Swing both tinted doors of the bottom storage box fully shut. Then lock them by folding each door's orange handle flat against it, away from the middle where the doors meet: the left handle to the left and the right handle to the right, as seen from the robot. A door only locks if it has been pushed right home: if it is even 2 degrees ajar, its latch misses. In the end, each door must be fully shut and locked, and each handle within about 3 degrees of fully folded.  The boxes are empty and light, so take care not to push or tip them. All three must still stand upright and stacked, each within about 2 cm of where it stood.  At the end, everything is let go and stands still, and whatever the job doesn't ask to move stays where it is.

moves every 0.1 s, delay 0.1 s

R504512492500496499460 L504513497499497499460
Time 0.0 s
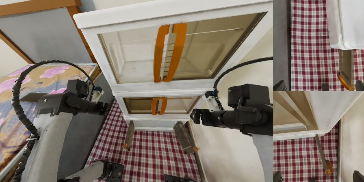C546 R574600294506588547599501485093 L437602314509589544598499483093

R507524484500493498460 L509525494499494499460
R509532477501489497460 L512535491499491499460
R508530483503486496460 L512532492502489499460
R508529492505483496460 L510530495504486498460
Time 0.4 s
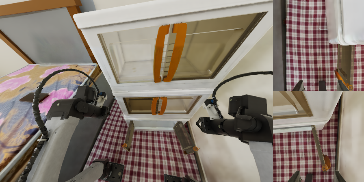C546 R576610287505591542599501488035 L441613310508592538599497486036

R508532499505481496475 L509531497505485498474
R506521504506484497492 L505519502505488498492
R505520507506484496500 L505519502505488498500
R506521508507484496500 L507521502505488498500
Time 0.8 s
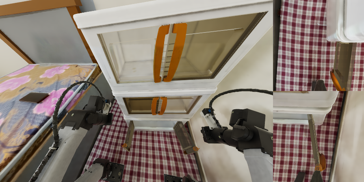C546 R579622284501591541600499500000 L445624306506592538600496494000

R508531506505483496500 L510532496504487498500
R506521506505487497500 L507521498504489498500
R506521509505486497500 L506520500505488498500
R507526511505485497500 L507522500506487497500
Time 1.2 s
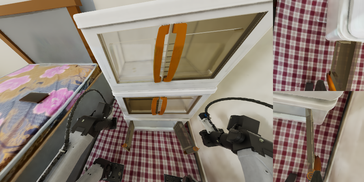C546 R582631284499591542599496511000 L449634303504593537600494502000

R508537509503484498500 L509532496504486497500
R505527508503487499500 L506521498504489498500
R505525510504486498500 L507519500505488497500
R505526511505485497500 L509522500506488497500
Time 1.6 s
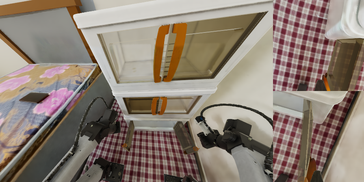C546 R584641284496591541597495522000 L452645300503593537599493511000

R504537509504484498500 L511532495505487497500
R502527507503487499500 L508522498504489497500
R499525510504486499500 L510519501506488496500
R496525512505485500500 L514520502508487495500
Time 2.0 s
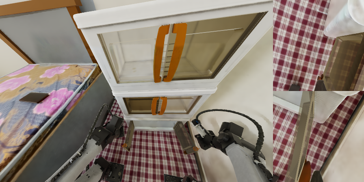C546 R586652285493592540594493534000 L456655297502593538598491518000

R492532511504484501500 L517527497507487495500
R479529510503483503500 L524523497508486494500
R469520511504482504500 L531515501510485492500
R471509511505485504500 L525506505510487493500
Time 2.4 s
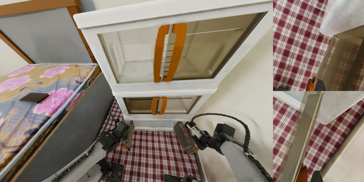C546 R584661287488592538589493545000 L463663294502591541596487524000

R467503509506487506500 L527500508511488492500
R462500507506489507500 L529496511513488492500
R465499505505491507500 L524496509511491495500
R462496509509491508500 L529494514514492494500
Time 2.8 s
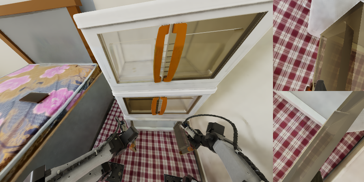C546 R575664289481590539582493556000 L473666293506588548594479527000

R462494514513492509500 L532492519518492493500
R467495512512493509500 L528491519516493494500
R466494518516493510500 L530488523520494493500
R466492524521493510500 L531485529523494493500
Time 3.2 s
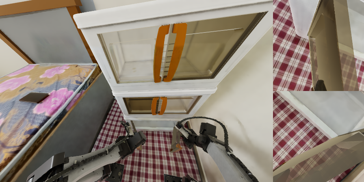C546 R566664292474586544578492562000 L482667295507582557592473527000

R464492530525492510500 L533485533527494495500
R466489535527492511500 L534485535529495497500
R473485541529492510500 L530481539531494500500
R477484543529492509500 L528479542532493502500
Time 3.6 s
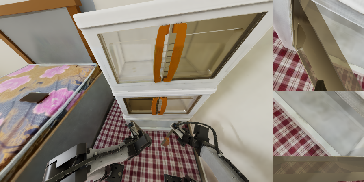C546 R556666298465574557574485565000 L490669302506569572592468523000

R481484543528492508500 L524477543531493504500
R484483542527493507500 L521477542530493506500
R489482535522494506500 L513478534522494504500
R493482528516496504500 L508479526516496502500
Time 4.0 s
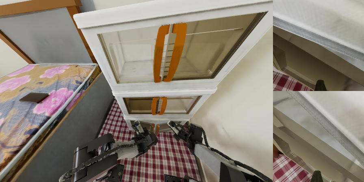C546 R552666309458559569572475565000 L498668312501550587593468518000

R494483517511496503500 L503481518510496500500
R494486511507497503500 L500486513507497501500
R495486498505498504500 L507496497505500505500
R495484487504499506500 L515501486506502509500
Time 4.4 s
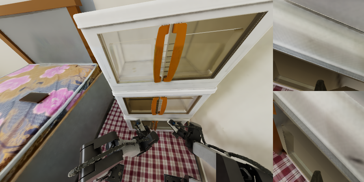C546 R552664312457554572572472564000 L499665316500543590593467516000

R495484482504500507500 L518504482506503509500
R496485480501501509500 L523509481505505512500
R497489480498501511500 L523512484505505515500
R496493484497501510500 L517509490505503513500
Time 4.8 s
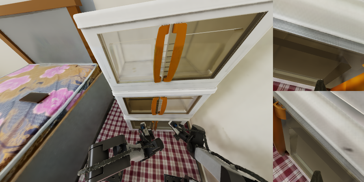C546 R552660308457550575574472561000 L507668309504540592596474507000

R496494484496501510500 L519511492505503514500
R496494485496500510500 L520510493505504514500
R498493486496501510500 L523511494505504515500
R496495489497499509500 L513507496504503512500
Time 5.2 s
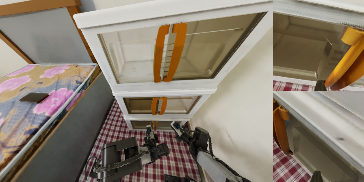C546 R553658305457549576578477559000 L515672306506538592599484500000

R495496490498499508500 L511504500504502511500
R496496492498499507500 L509504502504501510500
R497494493499499506500 L512505503503501509500
R497494493499499506500 L510505502503501508500
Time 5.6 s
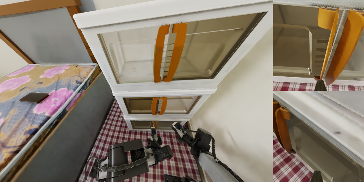C546 R554658303457549575579481558000 L520675304507537593600491496000

R497493494500498506500 L508503502503500508500
R497493495500498505500 L506503502503500507500
R497492496501498505500 L506503502503500507500
R497491497502498504500 L505504502503500508500
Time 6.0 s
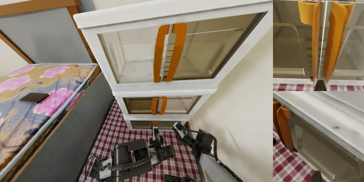C546 R555658302456550575581485557000 L524676305508537593600494494000

R497490498502498504500 L505504502503500507500
R497491499502498503500 L503502501503500506500
R496492499502497503500 L500501501503499505500
R496492499502497503500 L499499501503499504500
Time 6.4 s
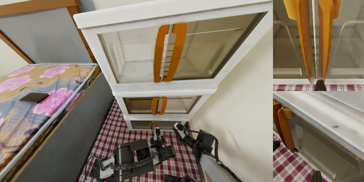C546 R555657301456549575581486557000 L526677305508537593600498493000

R497492500502497503500 L498499502503499504500
R497492500502498502500 L498500502502499504500
R498494501 L498500502502499503500
R499497500 L499500501502499503500
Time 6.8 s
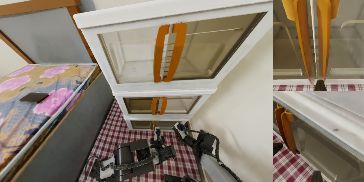C546 R554656301454547575580487558000 L526677305507536593600499492000

hold
hold
hold
hold
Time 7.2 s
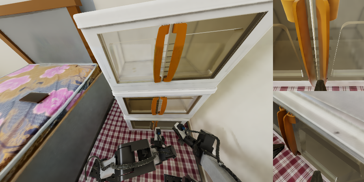C546 R554655301453547575580487558000 L525677306506534594600501493000

hold
L499502505
L498502510
L499503512
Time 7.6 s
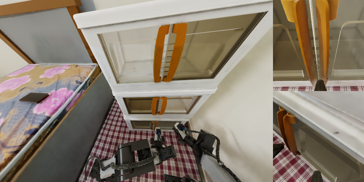C546 R554655301453546575580487558000 L525677306506534594600502493000

L498503512
L498504512
L499504511
L499504511
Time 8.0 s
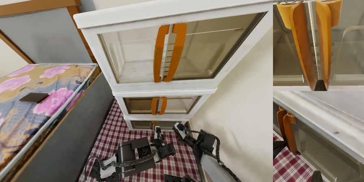C546 R554655301453546575580487558000 L525677309505533594600503494000

L499504511
L499504508498501498500
L499505505498501498500
L500505502498501498500
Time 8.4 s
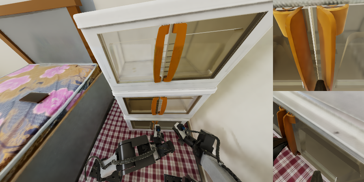C546 R554655301453547575580487558000 L525677311505533594600503494000

L500505502498501498500
L500504502498501498500
L500504502498501498500
L499503502
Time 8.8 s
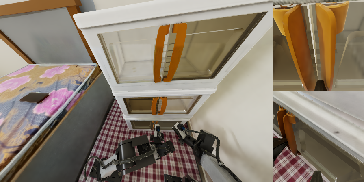C546 R554655301453547575580487558000 L525677311505533594600503494000

L499503501
L498502500
hold
hold
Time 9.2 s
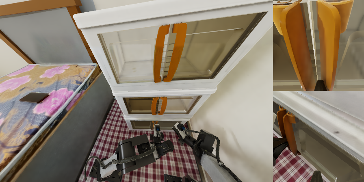C546 R554655301453547575580487558000 L525678312506535594600501493000

hold
hold
hold
L499499501500500500540
L499499501500500500540
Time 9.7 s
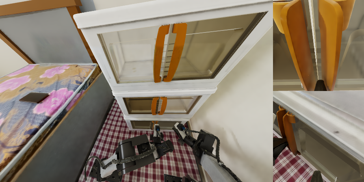C546 R554655301453547575580487558000 L525678312506535594600502493007

L500499502500500499540
L500498503500500499523
L501499502500500500516
L501499502500501500505
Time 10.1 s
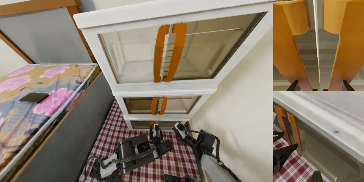C546 R554655301453547575580487558000 L524678312506535594600501493059

L501499505
L501499507
L501499508500499500500
L500499509500497500500
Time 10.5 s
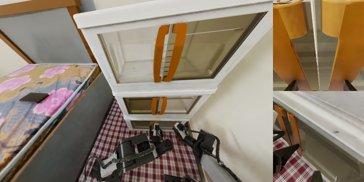C546 R554655301453547575580487558000 L525678313507535593600502492062

L500499509501499500500
L501499509501502500500
L501499508
L501498508
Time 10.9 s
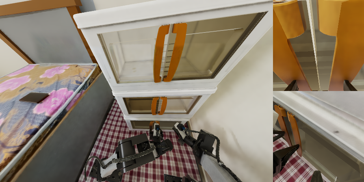C546 R554655301453547575580487558000 L525679313507535593600503491062

L500496497498499498500
L500495487497498498500
L499493482496497498500
L502480472494498497500
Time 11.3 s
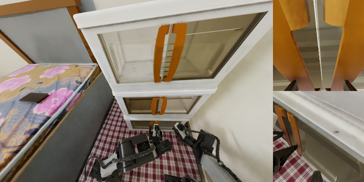C546 R554655301453547575580487558000 L523680312506537593600505491062

L504466465492498496500
L504466474494498496500
L501477486496498497500
L496492494497498500500
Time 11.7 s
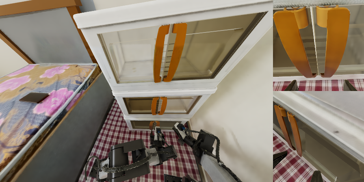C546 R554655301453547575580487558000 L525673303508542590600501491062

L495498497498498502500
L498496498
L501494499
L503493500
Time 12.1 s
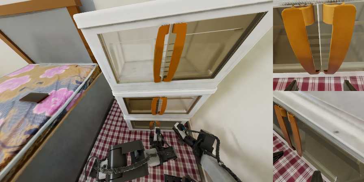C546 R554655301453547575580487558000 L523674302505545589600503493062

L504493500
L503494500
L503494500
L503495500
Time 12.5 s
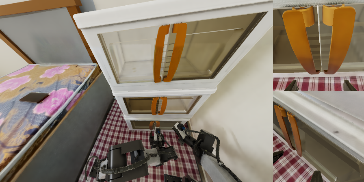C546 R554655301453547575580487558000 L523673302505545589600503493062

L502497500
hold
hold
hold
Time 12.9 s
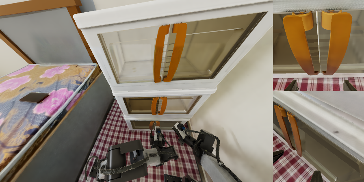C546 R554655301453547575580487558000 L524672302505544589600502493062

hold
hold
hold
hold
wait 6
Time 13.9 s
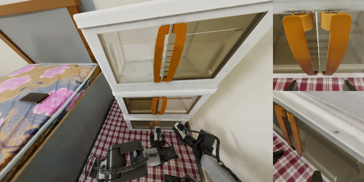C546 R554655301453547575580487558000 L524672302506544589600501493062

done
